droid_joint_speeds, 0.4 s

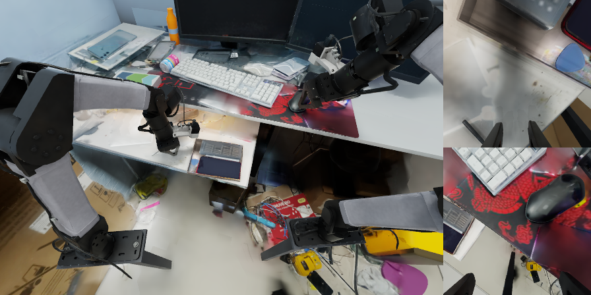R joints 1 74 83 -73 -6 -13, 286 -280 262, 42 14 -90, 28 -96 -1, 86. L joints -26 108 70 -48 6 48, 302 147 35, 0 -11 -99, -96 -27 3, 28. Camera -89 14 578, 59 -7 -81, -7 -100 3

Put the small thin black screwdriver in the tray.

[0.00, 0.00, 0.00, 0.00, 0.00, 0.00, 0.06, 0.24, -0.09, -0.20, 0.32, 0.08, -0.30, 0.71]
